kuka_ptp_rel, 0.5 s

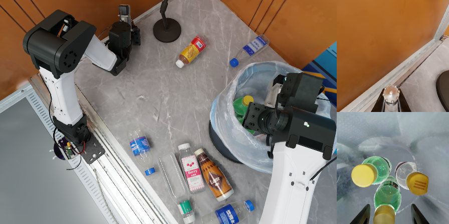R joints 31 131 137 -76 -2 -1, 439 -35 169, 28 20 -94, 54 -84 -2, 56. L joints 23 115 38 58 -23 -7, 397 543 45, 64 70 -31, 73 -68 -1, 16. Camera 148 -1 747, 18 23 -96, 77 -63 0

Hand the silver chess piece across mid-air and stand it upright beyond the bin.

R: PTP_REL {A1 0.10, A2 -6.71, A3 8.09, A4 -7.85, A5 -0.33, A6 -0.86}
R: GRIP(56.0)
L: PTP_REL {A1 -0.79, A2 -16.62, A3 2.78, A4 -19.48, A5 -1.76, A6 -0.44}
L: GRIP(9.5)
